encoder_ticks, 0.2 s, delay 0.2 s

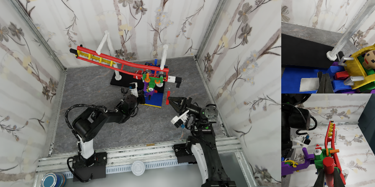R joints -6 27 19 27 -65 -72, 195 -172 314, 50 86 13, -5 -12 99, 14. L joints -49 111 50 47 -13 -31, 374 -53 127, 80 -56 -24, -43 -80 43, 0. Camera -129 -4 961, 50 -3 -86, -10 -99 -2
1982,2360,2268,2354,1308,1223,14,1496,3308,2616,2585,1896,1699,0

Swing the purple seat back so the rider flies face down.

1980,2362,2268,2354,1308,1225,0,1461,3363,2631,2685,1896,1540,0
